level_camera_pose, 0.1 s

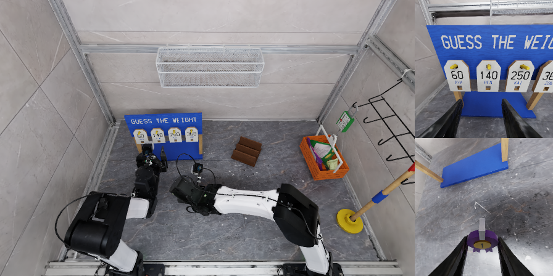R -69 805 405, -27 73 63, 94 33 2, 45. L -209 711 531, -8 3 100, 100 0 8, 62. Camera 891, 1 77 64, 100 -1 0
R483701351473573563594533502045 L448678383492503600600500508062

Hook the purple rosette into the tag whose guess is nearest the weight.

R478699360474560576595531509000 L441677384491501600600501509061
